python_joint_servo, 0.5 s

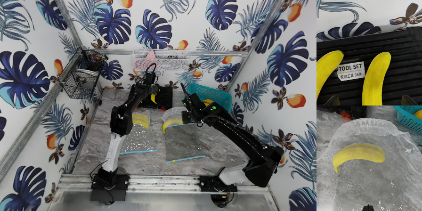R joints 40 82 87 -64 17 26, 294 -121 264, 54 9 -84, 17 -99 0, 0. L joints -22 138 132 -36 -7 -6, 608 88 170, 72 -15 -68, -21 -98 0, 67. Camera -122 48 878, 63 -1 -78, 1 -100 2
right.servo_j([0.700, 1.435, 1.511, -1.123, 0.291, 0.456])
right.gripper.move(0.000)
left.servo_j([-0.382, 2.413, 2.296, -0.626, -0.118, -0.108])
left.gripper.move(0.067)

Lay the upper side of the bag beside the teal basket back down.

right.servo_j([0.858, 1.222, 1.181, -1.094, 0.370, 0.645])
left.gripper.move(0.068)
